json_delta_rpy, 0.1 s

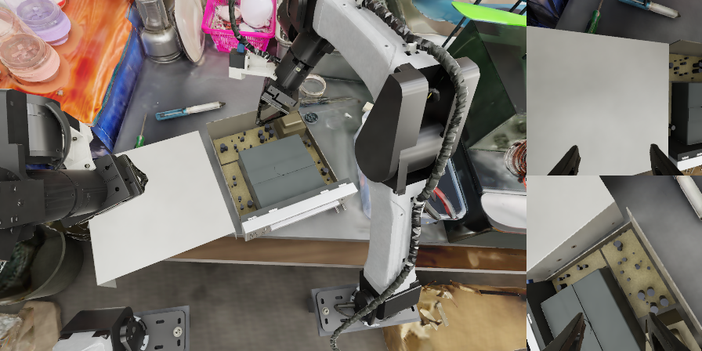R 394 -56 147, -14 48 -86, 93 -24 -29, 59. L 229 197 178, 45 -14 -88, 27 -92 28, 65. Camera 32 13 585, 43 -11 -89, -12 -99 6

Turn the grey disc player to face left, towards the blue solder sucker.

{"right": {"position": {"x": 4.7, "y": -3.4, "z": -1.7}, "rotation": {"roll": -0.8, "pitch": -1.6, "yaw": 2.5}, "grip": 0.58}, "left": {"position": {"x": 2.8, "y": -4.2, "z": 1.1}, "rotation": {"roll": 0.3, "pitch": 1.6, "yaw": 0.9}, "grip": 0.68}}
